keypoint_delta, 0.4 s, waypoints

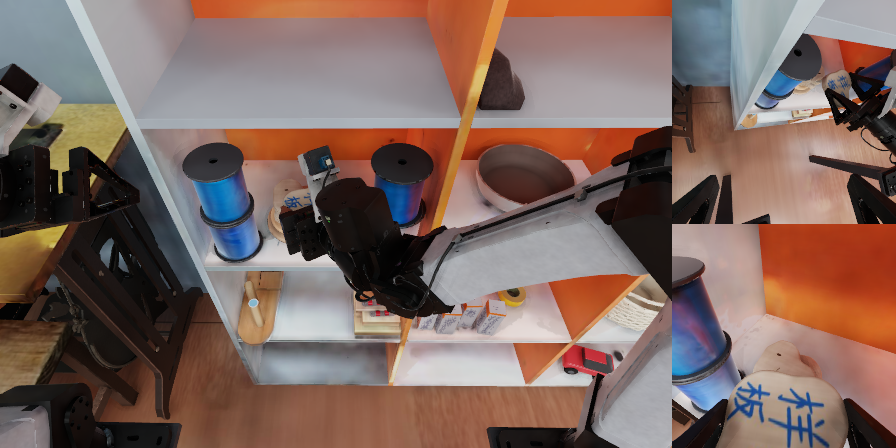R -41 430 413, -43 31 85, 89 0 45, 82. L -259 298 288, 38 74 55, 92 -36 -15, 95. Camera 862, -1 76 65, 100 1 0

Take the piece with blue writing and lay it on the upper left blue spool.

R565457446469470437363484440 L540542517550391480621487480
